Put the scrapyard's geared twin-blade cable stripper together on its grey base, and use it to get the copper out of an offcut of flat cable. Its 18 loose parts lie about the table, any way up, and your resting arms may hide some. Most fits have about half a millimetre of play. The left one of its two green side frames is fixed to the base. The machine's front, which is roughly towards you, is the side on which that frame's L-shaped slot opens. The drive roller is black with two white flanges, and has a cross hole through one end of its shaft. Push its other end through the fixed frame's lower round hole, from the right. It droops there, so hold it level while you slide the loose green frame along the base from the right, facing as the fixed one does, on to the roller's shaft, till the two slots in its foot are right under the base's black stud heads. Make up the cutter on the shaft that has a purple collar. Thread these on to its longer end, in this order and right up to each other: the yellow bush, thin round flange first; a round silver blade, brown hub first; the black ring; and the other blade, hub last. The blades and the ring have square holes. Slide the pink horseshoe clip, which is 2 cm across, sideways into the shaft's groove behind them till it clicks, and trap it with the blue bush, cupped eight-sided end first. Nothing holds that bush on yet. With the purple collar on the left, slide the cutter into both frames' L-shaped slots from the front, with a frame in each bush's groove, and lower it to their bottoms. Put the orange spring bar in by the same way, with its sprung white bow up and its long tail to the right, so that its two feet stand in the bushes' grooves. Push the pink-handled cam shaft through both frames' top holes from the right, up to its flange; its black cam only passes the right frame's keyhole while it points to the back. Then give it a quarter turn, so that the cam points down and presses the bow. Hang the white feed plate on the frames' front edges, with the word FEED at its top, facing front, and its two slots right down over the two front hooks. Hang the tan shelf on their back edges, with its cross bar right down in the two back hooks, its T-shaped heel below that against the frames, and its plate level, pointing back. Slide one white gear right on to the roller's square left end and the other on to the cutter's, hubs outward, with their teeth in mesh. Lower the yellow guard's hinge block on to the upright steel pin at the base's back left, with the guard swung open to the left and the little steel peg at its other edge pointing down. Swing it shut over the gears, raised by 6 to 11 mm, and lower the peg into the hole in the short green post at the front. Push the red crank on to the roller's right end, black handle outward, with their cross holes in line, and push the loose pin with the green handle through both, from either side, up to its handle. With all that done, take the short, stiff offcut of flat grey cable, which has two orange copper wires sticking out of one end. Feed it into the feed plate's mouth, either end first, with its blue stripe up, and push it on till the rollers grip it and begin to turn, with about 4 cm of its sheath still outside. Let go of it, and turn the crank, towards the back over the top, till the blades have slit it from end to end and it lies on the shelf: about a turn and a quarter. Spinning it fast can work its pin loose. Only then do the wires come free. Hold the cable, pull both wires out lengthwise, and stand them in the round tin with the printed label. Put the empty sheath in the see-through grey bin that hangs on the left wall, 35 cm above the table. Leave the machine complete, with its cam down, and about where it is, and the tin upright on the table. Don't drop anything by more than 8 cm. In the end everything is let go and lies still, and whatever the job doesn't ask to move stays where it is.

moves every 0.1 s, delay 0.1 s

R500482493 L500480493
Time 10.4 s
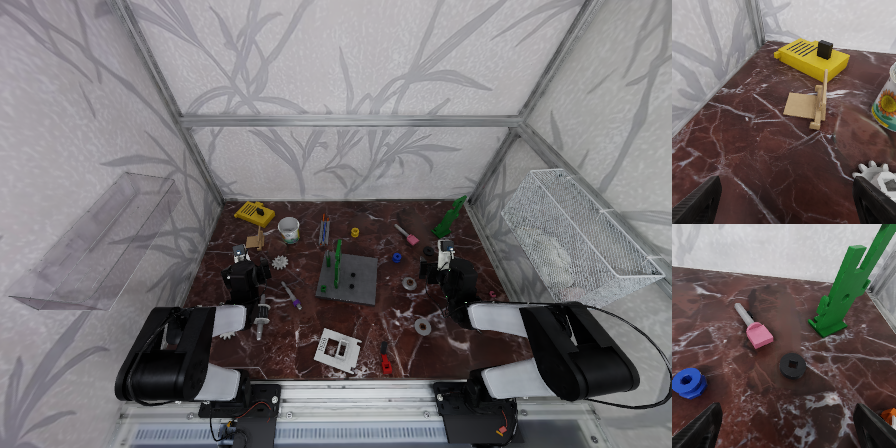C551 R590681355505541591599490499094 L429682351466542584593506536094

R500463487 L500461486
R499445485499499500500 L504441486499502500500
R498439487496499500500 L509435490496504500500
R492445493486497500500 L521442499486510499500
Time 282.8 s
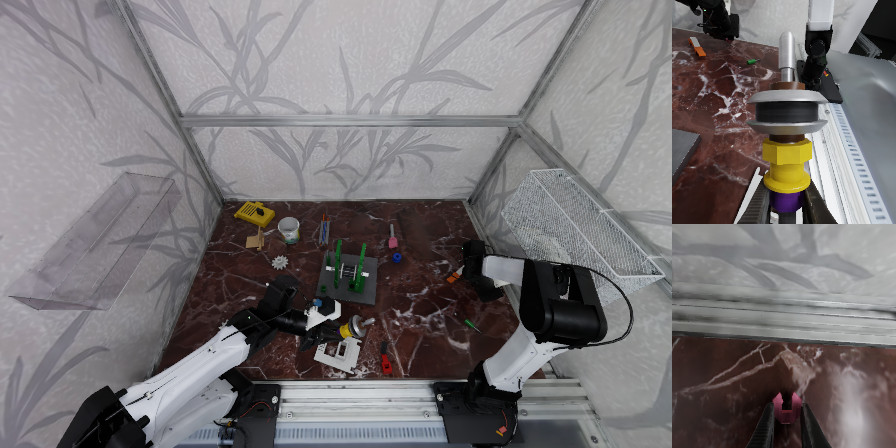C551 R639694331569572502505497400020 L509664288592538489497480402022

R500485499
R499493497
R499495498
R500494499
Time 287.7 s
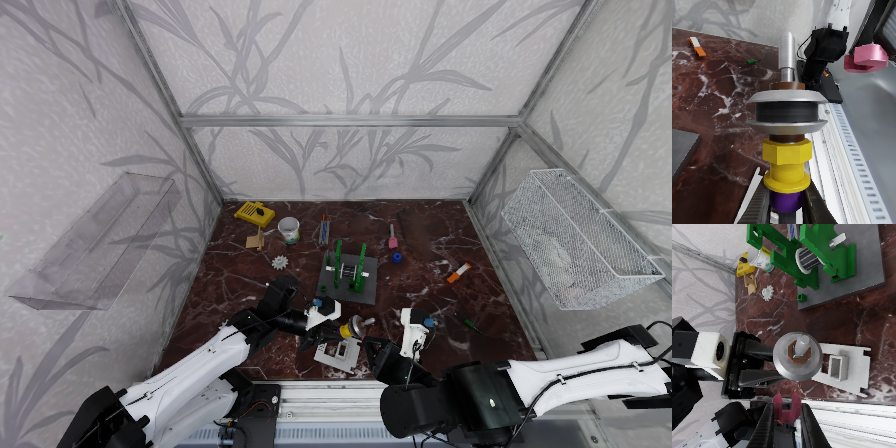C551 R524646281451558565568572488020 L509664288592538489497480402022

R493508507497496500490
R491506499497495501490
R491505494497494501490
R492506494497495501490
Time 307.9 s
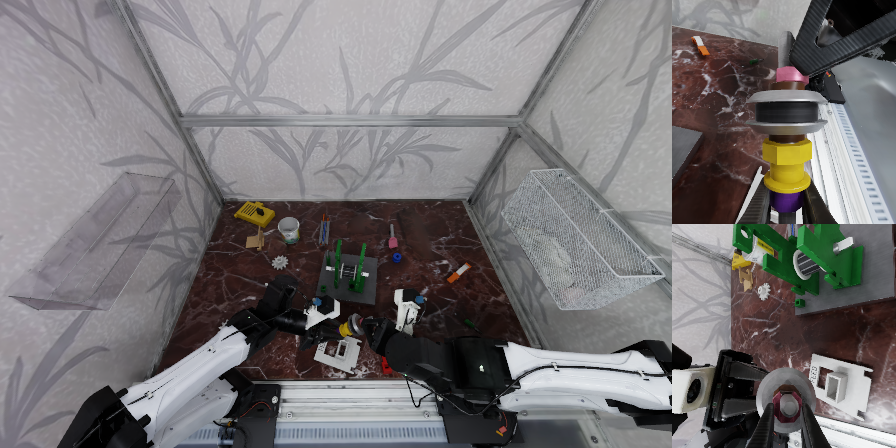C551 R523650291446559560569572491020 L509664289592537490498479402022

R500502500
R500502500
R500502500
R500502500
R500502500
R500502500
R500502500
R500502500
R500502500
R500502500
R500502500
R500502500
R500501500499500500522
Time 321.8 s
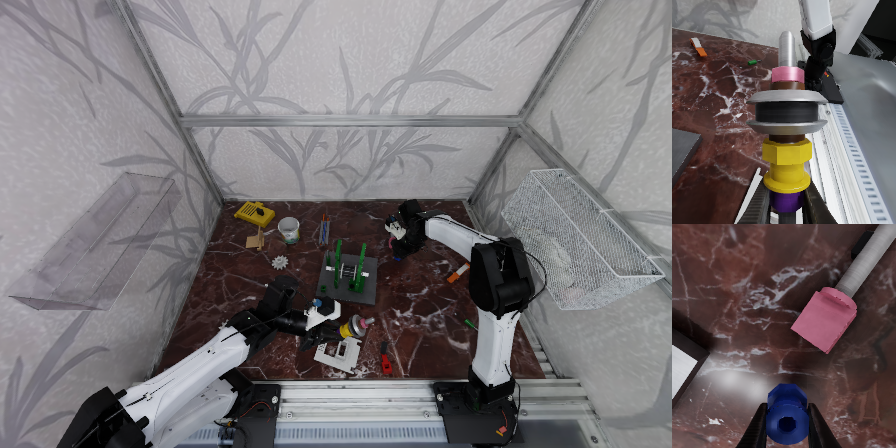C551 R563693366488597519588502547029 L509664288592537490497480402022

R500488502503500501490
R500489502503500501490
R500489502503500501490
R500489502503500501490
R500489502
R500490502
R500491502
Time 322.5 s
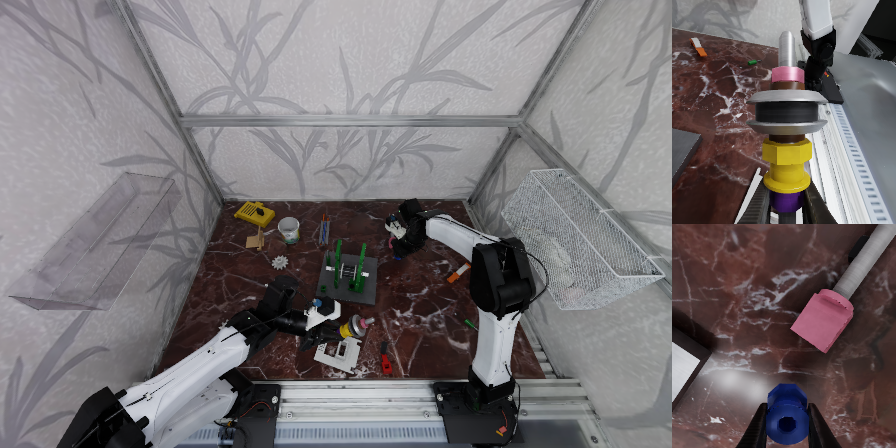C551 R563691367487597520588502547029 L509664288592537490497480402022

R500494501
R500495501
R500495501
R500495501
R500495501
R500495501
R500496501
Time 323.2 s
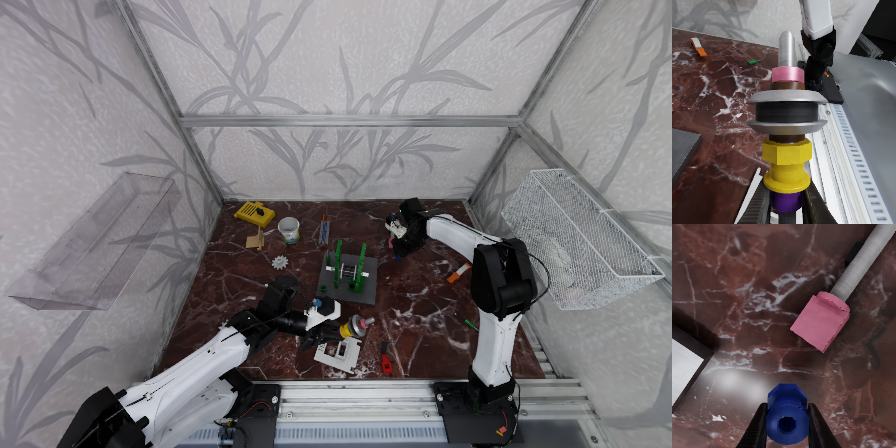C551 R563690367487597521588502547029 L509664288592537490497480402022

R500497501
hold
hold
hold
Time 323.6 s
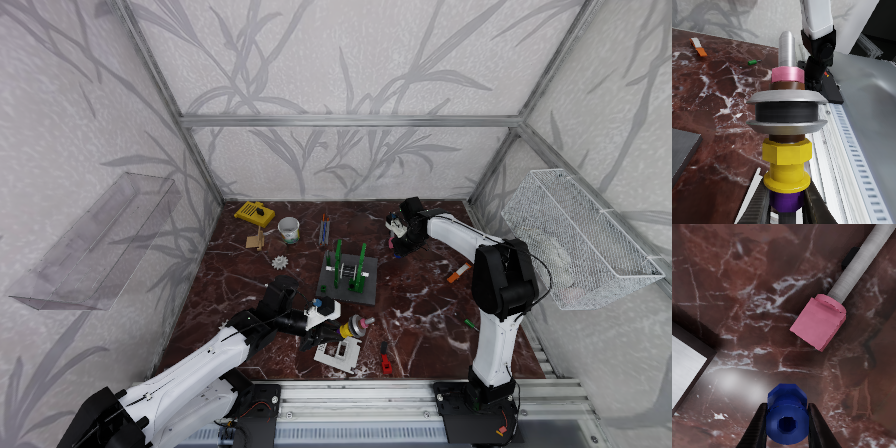C551 R562689367486597522588502547029 L509664288592537490497480402022

R495491491500491502490
R490482482500482504490
R484472469501472506490
R481467460501465507490
R478468453501461508490
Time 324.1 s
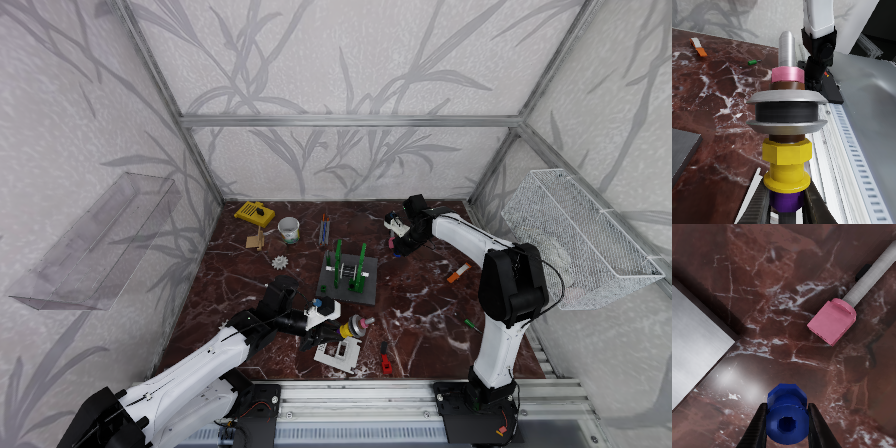C551 R560680362477595522577504563029 L509664288592537490497480402022

R477470450501458509490
R478473446501458510490
R478474444502458511490
R477475441503458512490
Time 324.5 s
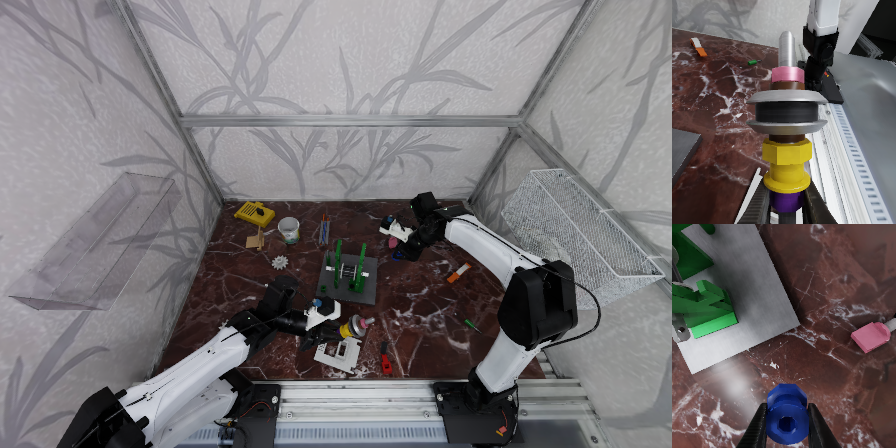C551 R554668349461591515548506588029 L509664288592537490497480402022

R475475440504458514490
R475475438504459516490
R477475438504460518490
R479474437505461519490
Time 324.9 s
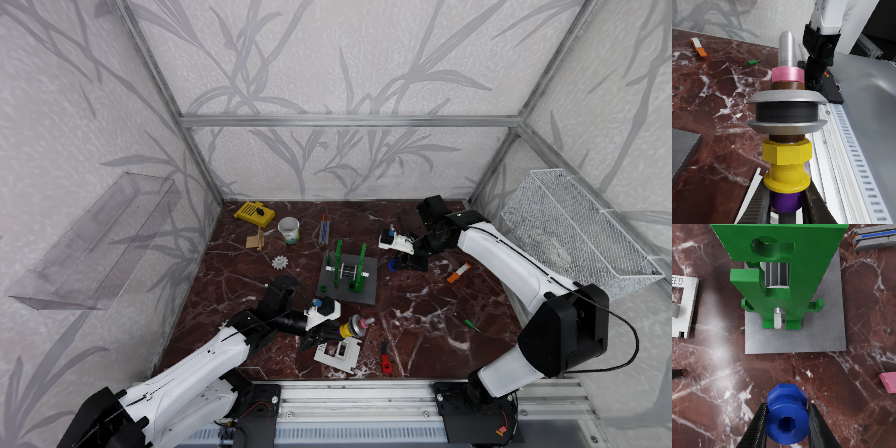C551 R546657331443582503506500600029 L509664288592537490497480402022

R480473436506463520490
R481472435508464522490
R483471434508465523490
R486470436509467525490
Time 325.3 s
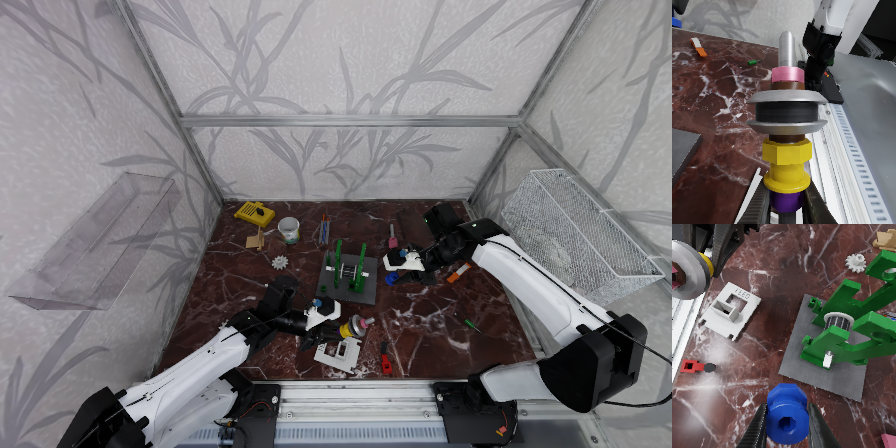C551 R542647314429570491473485595029 L509664288592537490497480402022

R488470438510468526490
R490473443509472524490
R491476449508475523490
R488488463503482517490
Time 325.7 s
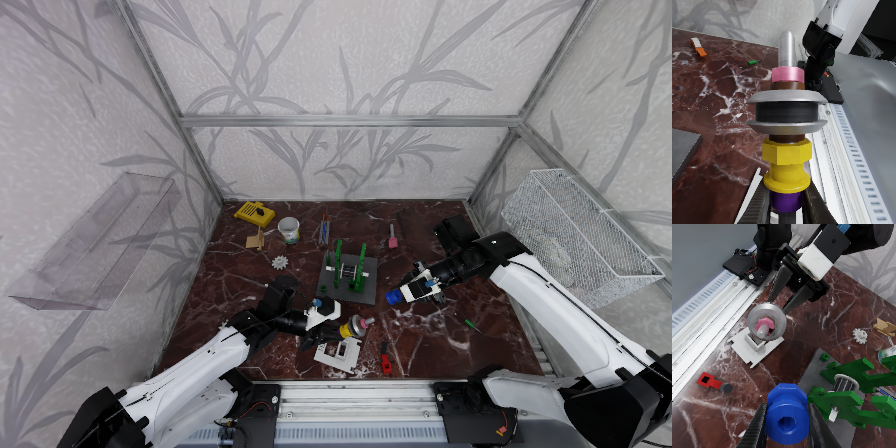C551 R539638300420557481456465582029 L509664288592537490497480402022

R485500474500488512490
R482510484497493507490
R481514492496497504490
R486509498496499503490
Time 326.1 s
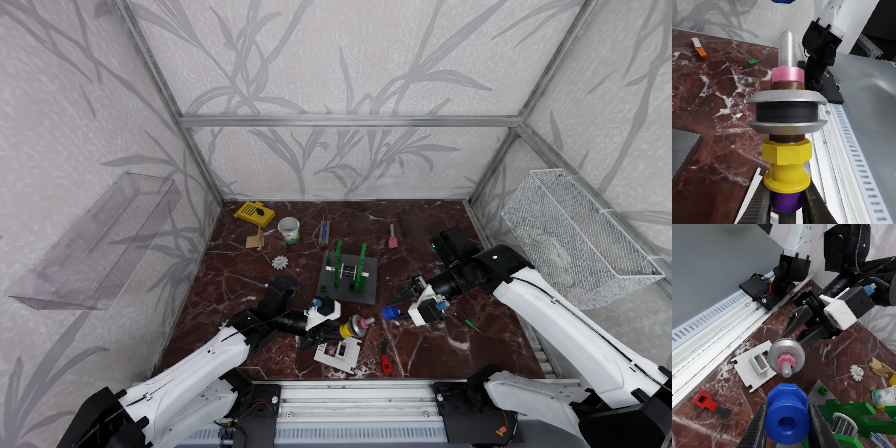C551 R535639293418550474450458576029 L509664288592537490497480402022

R491505501496500502490
R495503501496501501490
R497503499495500501490
R498504497494500500490
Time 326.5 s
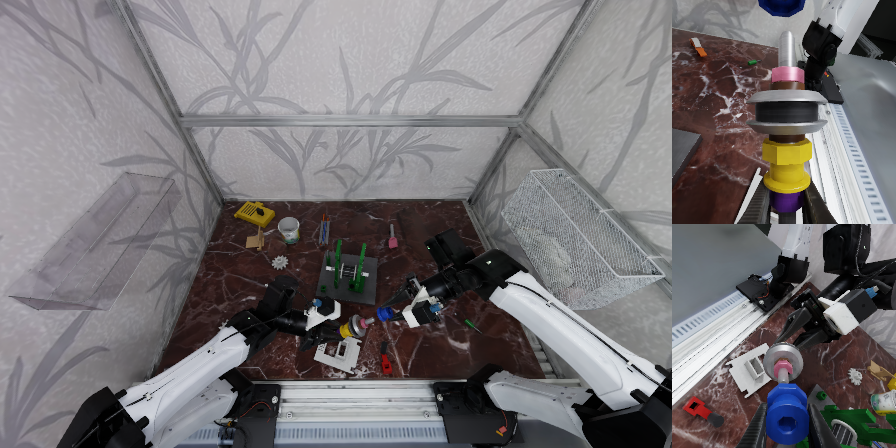C551 R533640294417549475451456576029 L509664288592537490497480402022

R498504497494499500490
R499504497494499500490
R499504497494499500490
R498504497494499500490
R498504497494499500490
R498504497494499500490
R499504497494499500490
R499504497494499500490
R498504497494499500490
R498504497494499500490
R498504497495499500490
R498504497494499500490
R499505497494499500490
R499505497494499500490
R499505497494499500490
R499505497494499500490
R499505497494499500490
R499505497495500500490
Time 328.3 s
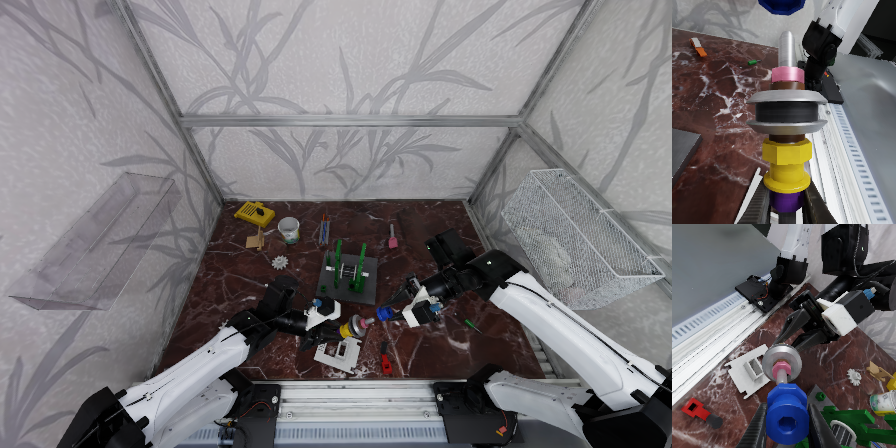C551 R533639293416548474452457576029 L509664288592537490497480402022

R499504498496500499490
R499502499
hold
hold
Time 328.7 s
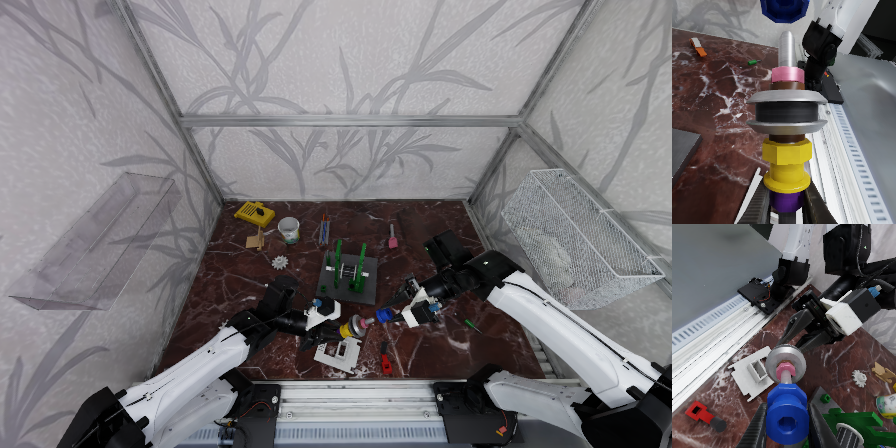C551 R533641293417548473451459577029 L509664288592537490497480402022

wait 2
R497502499
R495503499499499500490
R493505499
R493507499499499501490
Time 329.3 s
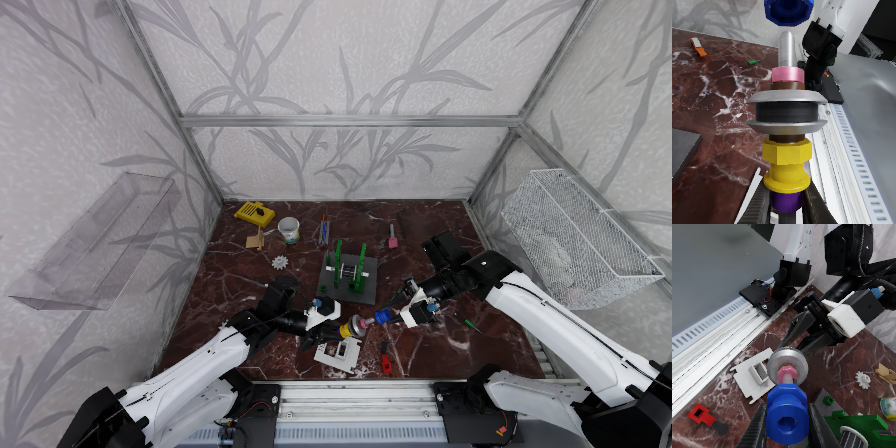C551 R532641292417548471450461577029 L509664288592537490497480402022

R491509499502497501490
R490509500504496501490
R489509500506495502490
R489510501507495502490
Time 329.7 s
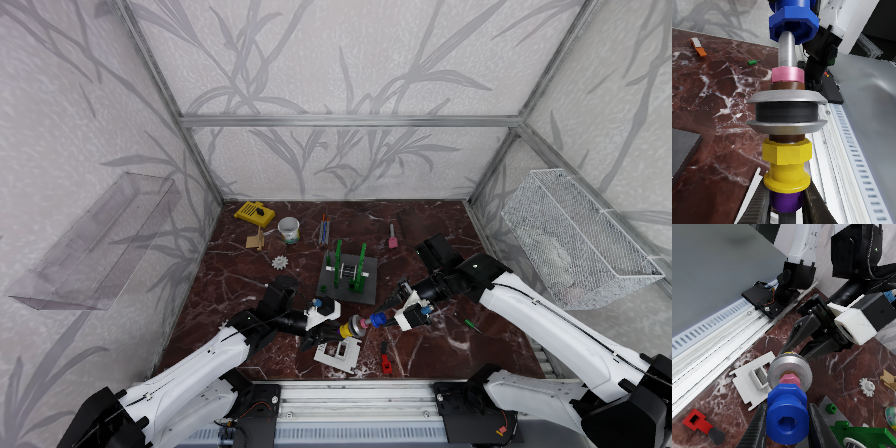C551 R529644291418548468447459575029 L509664288592537490497479402022

R492509502507497502490
R492508502504501501490 L501498502
R492509502501505501490 L502495503
R490508502503503500490 L503493504503501498490
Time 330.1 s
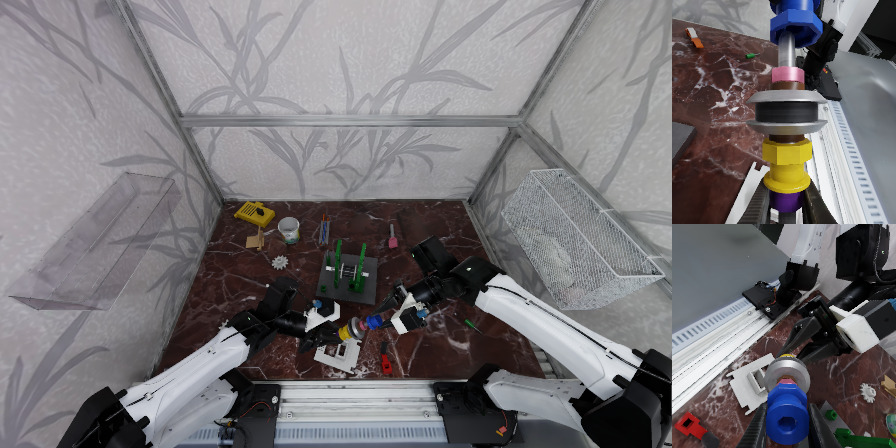C551 R528646291417547469448459575029 L508666287591539488498475403022

R489506502506500498490 L504491506505500497490
R488506503507497499490 L505489507506501496490
R487506503507494502490 L505488508507501495490
R488504503507494503490 L506486509508501495490
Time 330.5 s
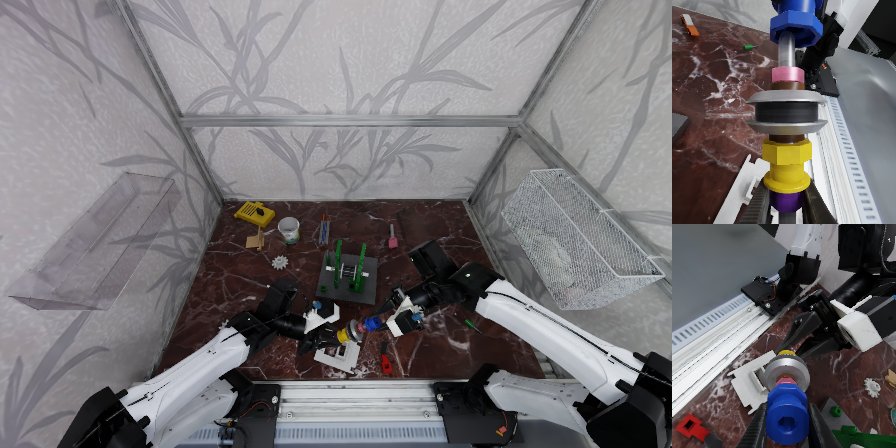C551 R527648291419550470448461576029 L507668286590541487499471404022

R489501502507495504490 L508483510509501494490
R490498501507495504490 L509481510511502493490
R490497501507496504490 L509480510511502492490
R490497501507496504490 L509480510511502492490
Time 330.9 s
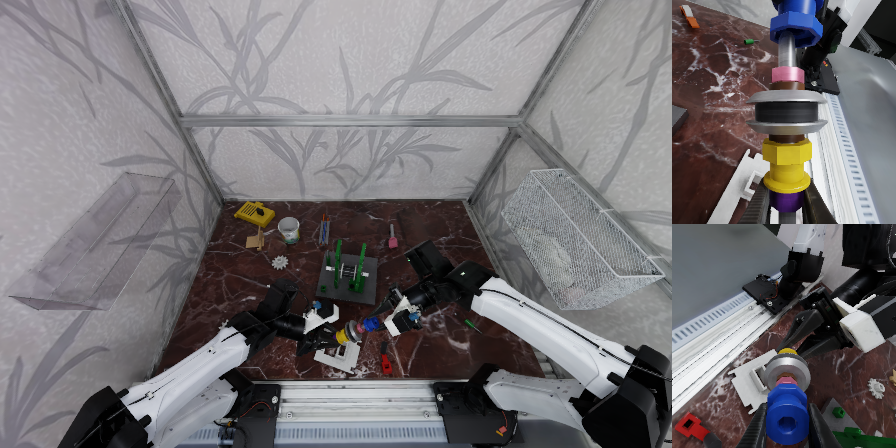C551 R526649291419550469447461575029 L507669286590542487500470405022

R490497501507496504490 L509480510511502492490
R490497501507496504490 L509480510511502492490
R490497501507496504490 L509480510511502492490
R490497502507496504490 L509480510511502492490
R490497502507496504490 L510480510511502492490
R490497501507496504490 L510480510511502492490
R490496501507496504490 L509480510511502492490
R490497502507496504490 L509480510511502492490
R495493502507496504490 L510480510511502492490
R499489503507496504490 L510480510511502492490
R503485504506496504490 L509480510511502492490
R507484504505497504490 L509481510510502493490
R506488503503497503490 L507484507508502494490
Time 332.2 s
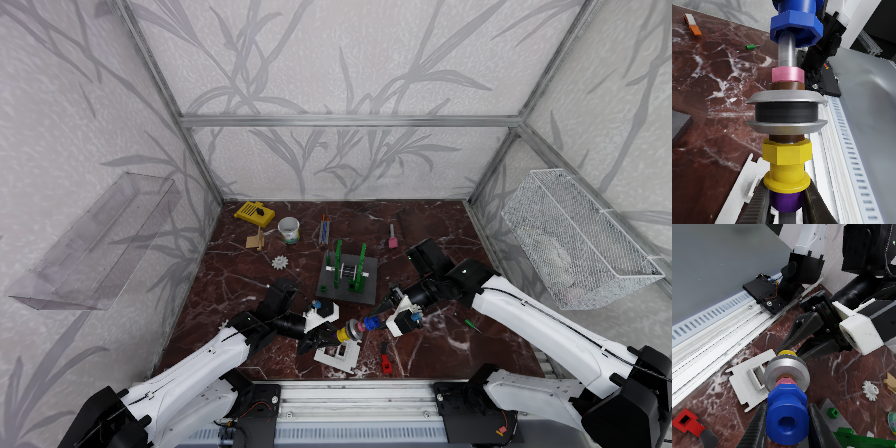C551 R527647291419550469445457572029 L508667287591540489499474403022

R505492501502498503490 L506487506506501496490
R500497501500503501490 L504490504504501497490
R497500501498508500490 L504491503504501498490
R498500501496509499490 L504491503504501498490
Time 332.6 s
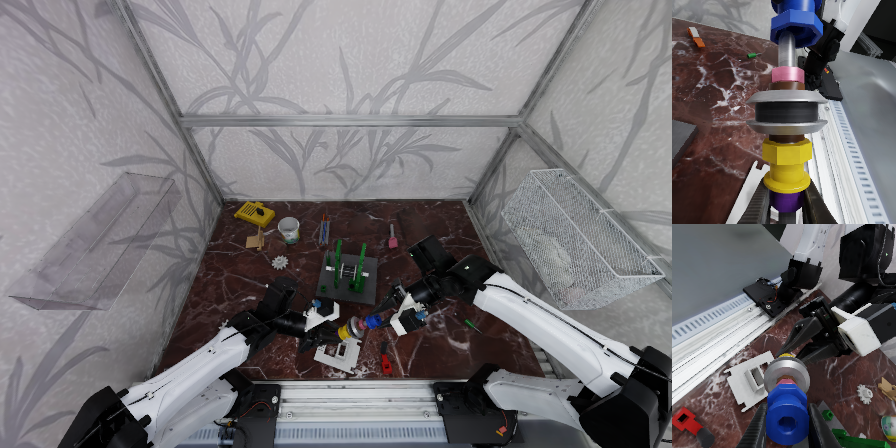C551 R527645291418548470448457574029 L508666288592539489498476403022

R499500502496508498490 L504491503504501498490
R499500503495506497490 L503491504504500498490
R499501503496506496490 L503491505504500498490
R499501502500500497490 L503491505504500498490
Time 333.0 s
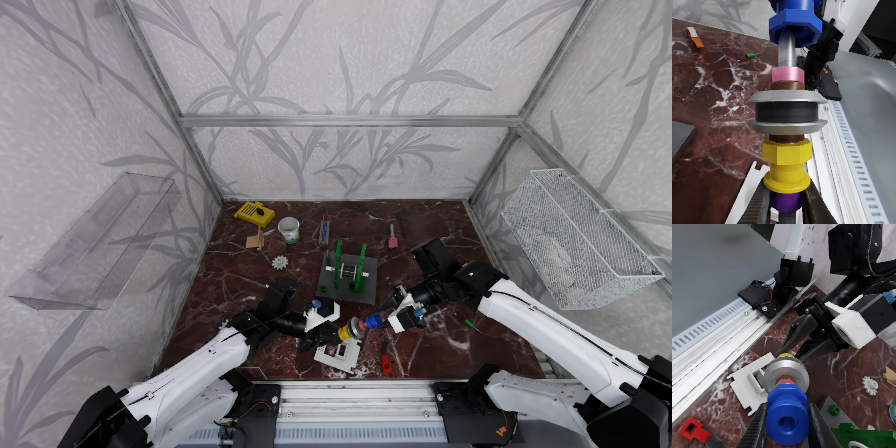C551 R527645291417548471451463579029 L508666288592539489498476403022

R500501502504495498490 L503491505504500498490
R500501502508491500490 L503491505504500498490
R500501501511489502490 L503491505504500498490
R500501501513488504490 L503491505504501497490
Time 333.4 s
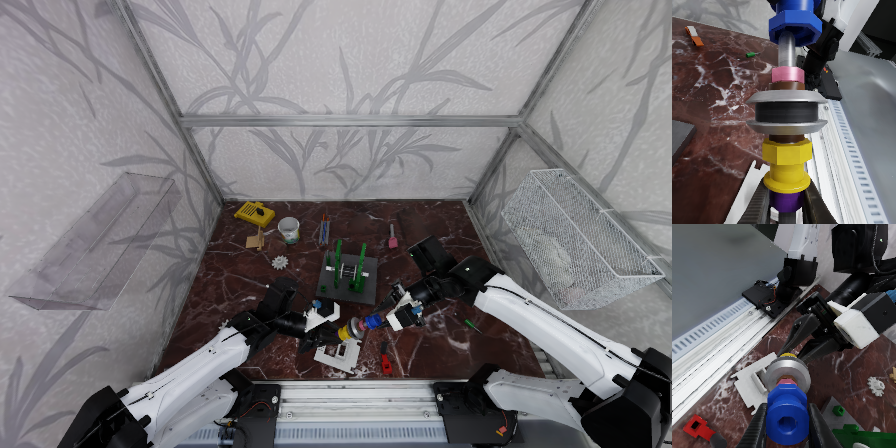C551 R527646291420550467446461575029 L508666287591539489498476403022

R500500501514488505490 L504490505504501497490
R500499502512489506490 L504490505504501497490
R500499502511491506490 L504490504504501497490
R499499502510493506490 L504490505504501497490
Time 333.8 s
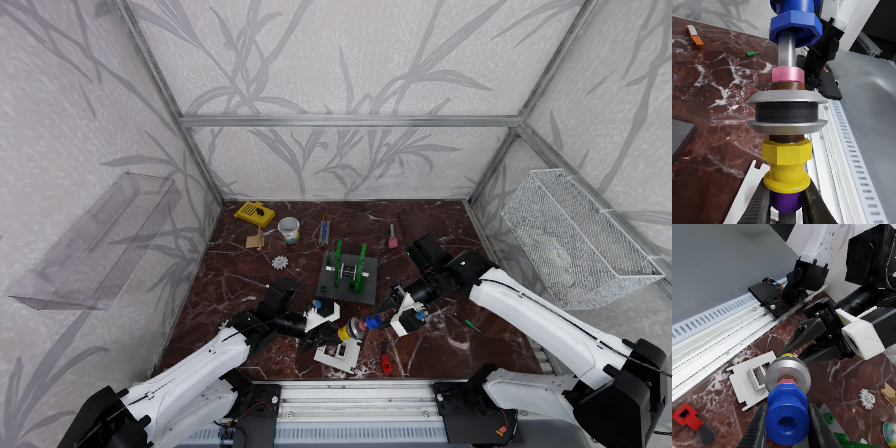C551 R528646291421550464441454566029 L508666287591539489498476403022

R499499502510494506490 L504491504504501497490
R498499503506500504490 L504490505504501497490
R498499503502505503490 L503491505504501497490
R498499503499507501490 L503491505504501497490
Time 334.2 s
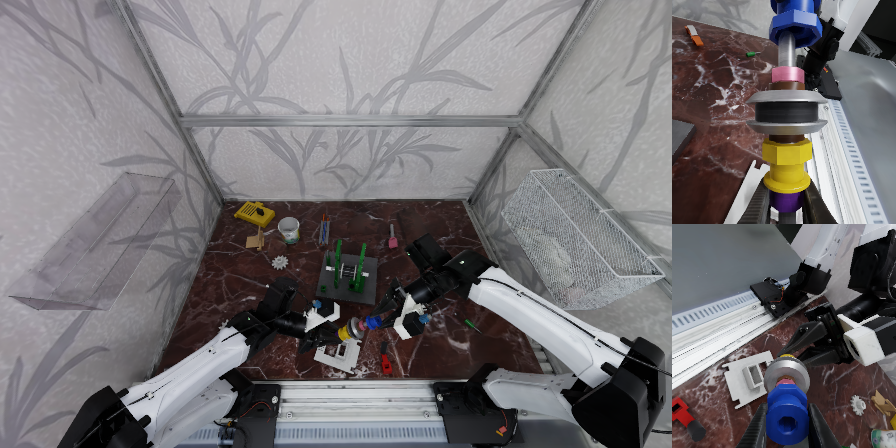C551 R528646291420549465441449563029 L508666287591539489498476403022

R498499503497507500490 L504490504504501497490
R498500503495506498490 L504491503504501498490
R498501503495505497490 L503492503503501498490
R498501503497503498490 L503492504503500498490
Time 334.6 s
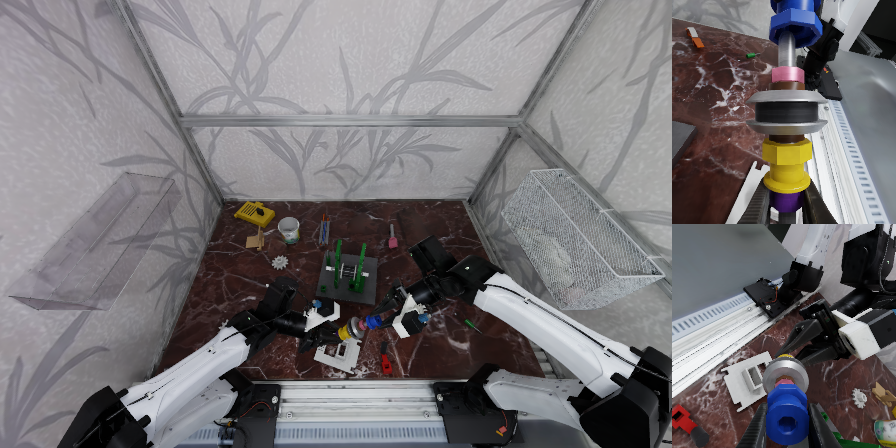C551 R528645291419548468445453569029 L508666288591539489498477403022

R499501503 L503492504503500498490
R499501502 L503492504503500498490
R499501502 L503492504503500498490
R499501502 L503492504503500497490
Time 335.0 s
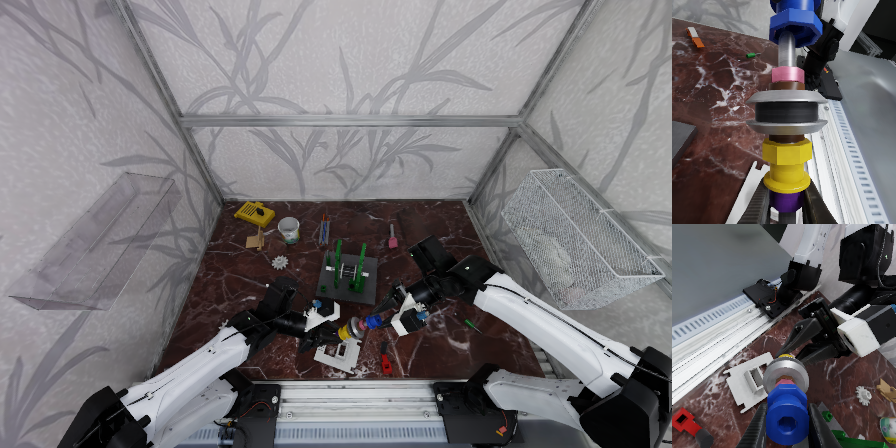C551 R528645291418548468445455571029 L508666288591539489498477403022

R499501502 L503492504503500498490
R499501502 L503492504503500498490
R499501502 L503492504503501498490
R499501502 L503492504503500498490
R499501502 L503492504503500497490
R499501502 L503492504504500497490
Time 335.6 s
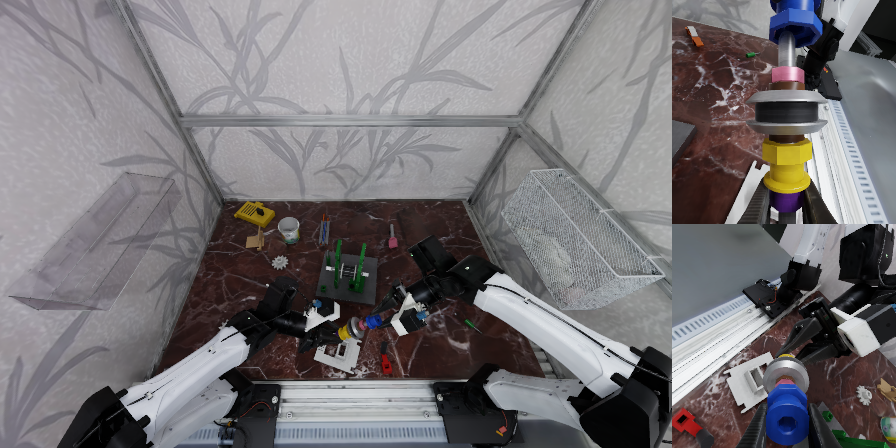C551 R528645291418548468446455571029 L508666288591539489498476403022

R499501502 L503492504504500497490
R499501502 L503493504504501497490
R503500503 L503493504504501497490
R507499504 L503492504504500497490
R508499504 L503492504504500497490
R507499503 L503493504503500497490
R506500501 L502494502502501498490
